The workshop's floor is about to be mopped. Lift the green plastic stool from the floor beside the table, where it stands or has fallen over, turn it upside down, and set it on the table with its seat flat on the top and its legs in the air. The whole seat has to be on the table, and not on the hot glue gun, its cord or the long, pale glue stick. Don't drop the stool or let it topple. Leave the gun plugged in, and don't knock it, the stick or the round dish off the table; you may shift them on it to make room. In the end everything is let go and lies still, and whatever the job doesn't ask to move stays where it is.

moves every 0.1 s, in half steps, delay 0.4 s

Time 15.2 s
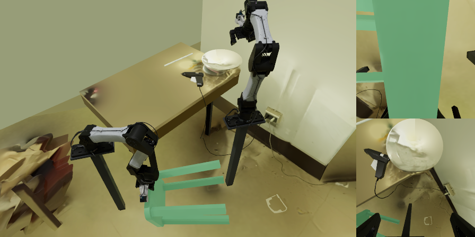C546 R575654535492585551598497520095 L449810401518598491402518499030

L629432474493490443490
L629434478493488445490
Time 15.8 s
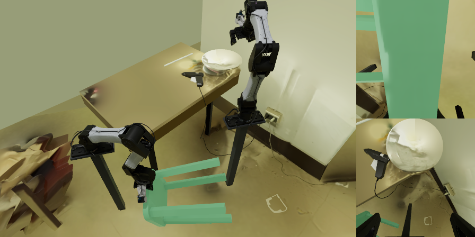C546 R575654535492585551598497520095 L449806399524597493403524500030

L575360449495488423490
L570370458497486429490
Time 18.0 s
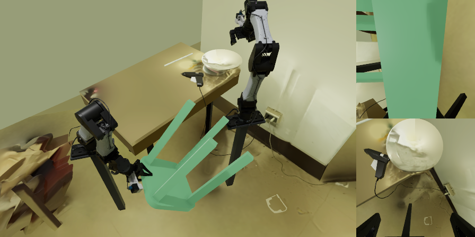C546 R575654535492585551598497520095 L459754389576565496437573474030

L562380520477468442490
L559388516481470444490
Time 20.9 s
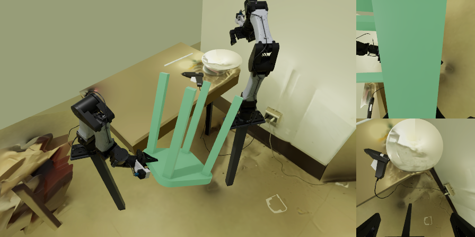C546 R575654535492585551598497520095 L470735395592539508469582452030

L502494498
L502494498
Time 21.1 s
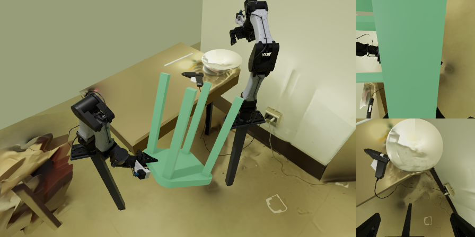C546 R575654535492585551598497520095 L470736395592540507468582452030

L502494498
L504494500
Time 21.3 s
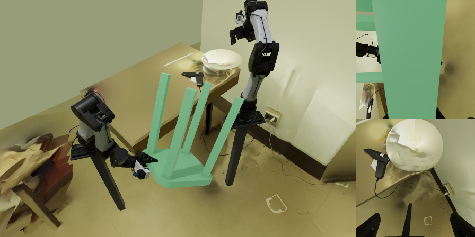C546 R575654535492585551598497520095 L470736395592540507468582452030

L505488507492494495490
L507482513489490493490
L511466529481480486490
L518450548474470479490
L530414569473464469490
L536384586473460461490
L533364596482462460490
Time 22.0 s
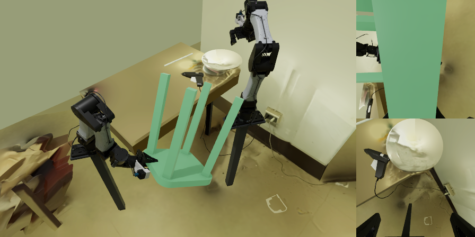C546 R575654535492585551598497520095 L470736395592540507468581451030

L529358599492466461490
L515368602503468468490
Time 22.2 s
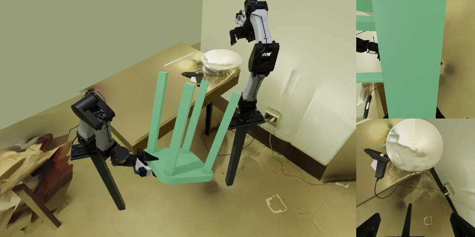C546 R575654535492585551598497520095 L472734397592538510473580446030

L507382601512472475490
L497404594519476486490
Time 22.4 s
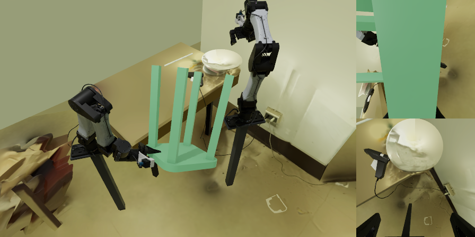C546 R575654535492585551598497520095 L476725403594530516486577438030

L492420584521480492490
L489440571522484500490
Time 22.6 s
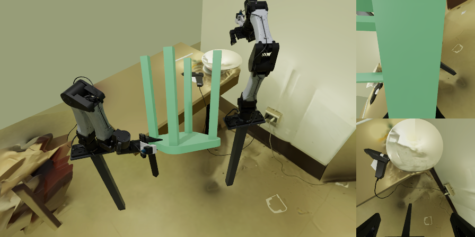C546 R575654535492585551598497520095 L479712411595518525503575433030

L488452563524488506490
L486468563523488510490
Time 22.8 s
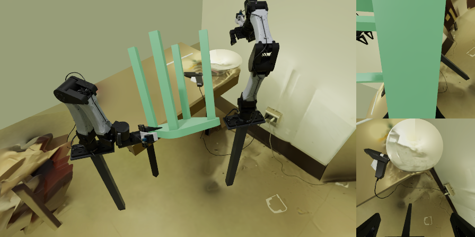C546 R575654535492585551598497520095 L480705419594512533514574434030

L484476563521486514490
L482488565518484518490
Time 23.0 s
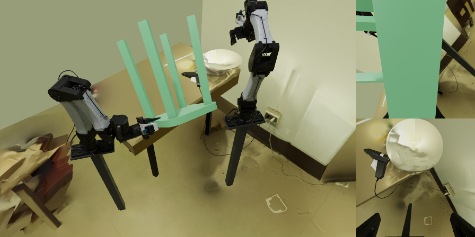C546 R575654535492585551598497520095 L478696430589505545526576440030

L478494564516482520490
L476498566514482519490
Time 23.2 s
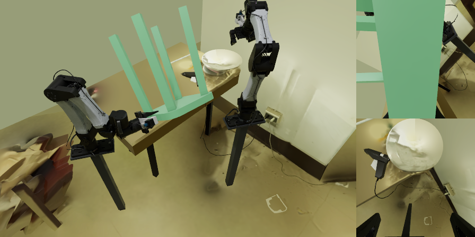C546 R575654535492585551598497520095 L476692438586503552530578446030

L476502566512480519490
L474504566510480521490
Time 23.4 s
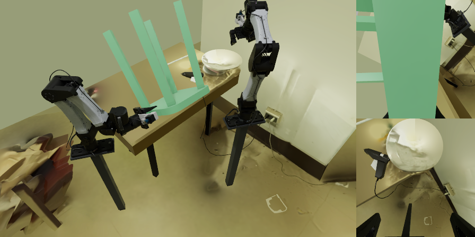C546 R575654535492585551598497520095 L474691443582502557532581450030

L472506568510478521490
L472506568510478521490
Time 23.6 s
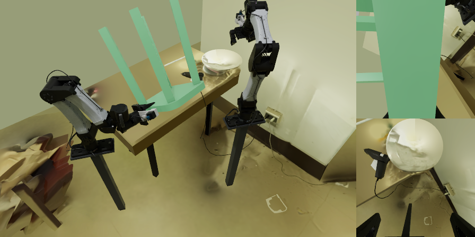C546 R575654535492585551598497520095 L471691450577504564532584456030

L473506570508476521490
L475508570508476521490
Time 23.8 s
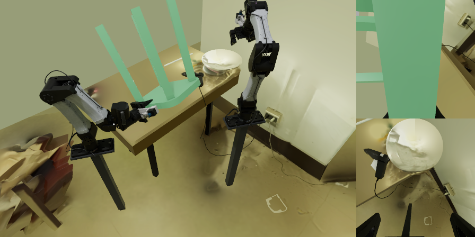C546 R575654535492585551598497520095 L467693458569506572531587462030

L479508572506478521490
L483502575506478519490
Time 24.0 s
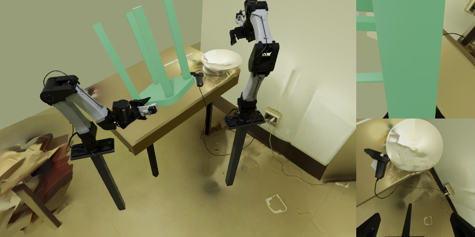C546 R575654535492585551598497520095 L463694463564508577530589466030

L485496575506480517490
L485496577505480514490
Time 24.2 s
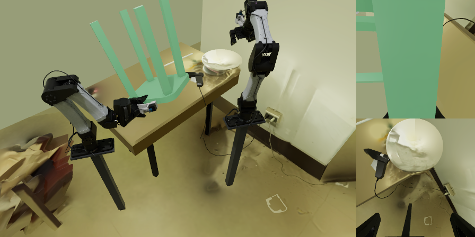C546 R575654535492585551598497520095 L458696471554511584526592471030

L483500577503480512490
L483500577501480508490
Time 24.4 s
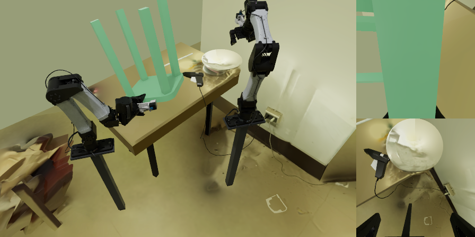C546 R575654535492585551598497520095 L453699478545514588521594475030

L483504575499480506490
L481506575500480502490
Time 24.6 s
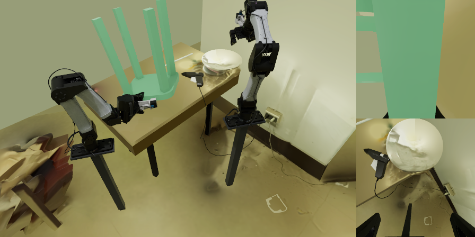C546 R575654535492585551598497520095 L449701484537516592516596477030

L481510575498478502490
L481520573498480498490
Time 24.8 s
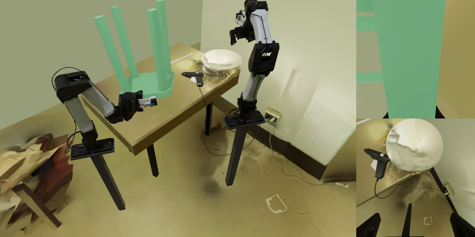C546 R575654535492585551598497520095 L447702488530518594512597478030

L481526571501480494490
L482528567503480490490
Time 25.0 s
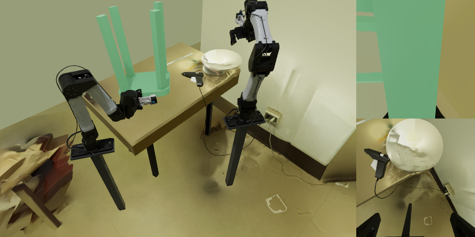C546 R575654535492585551598497520095 L442705496520520596507597478030

L487536553505484488490
L494536542507490485490
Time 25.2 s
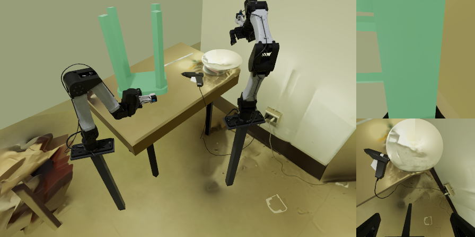C546 R575654535492585551598497520095 L439709501513523597505597476030

L498526524505494486490
L497524512501496492490
